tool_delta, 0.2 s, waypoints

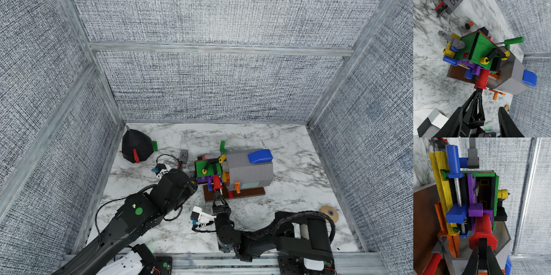R 64 759 320, -13 2 99, 0 -100 2, 10. L -39 642 305, 38 67 64, 61 -70 36, 42. Camera 900, 2 78 63, 100 -3 0

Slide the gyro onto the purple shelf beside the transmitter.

R501500508500500499496 L500500500500500500501
